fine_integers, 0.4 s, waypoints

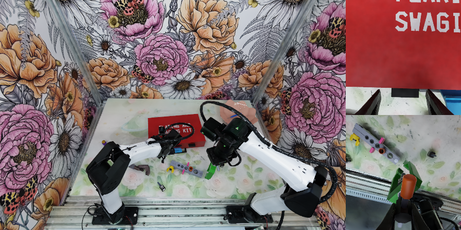R 162 -140 226, 4 2 -100, 30 -96 -1, 22. L 315 96 62, 49 7 -87, 12 -99 -1, 64. Camera -137 54 881, 65 -1 -76, -1 -100 1
16184,-13985,22592,-30911,-4685,-742,2195,31544,9580,6156,-29920,-1763,-7953,6374

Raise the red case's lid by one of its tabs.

16181,-13979,22618,-30903,-4684,-754,1056,31409,9488,5305,-30103,-1504,-7605,6436
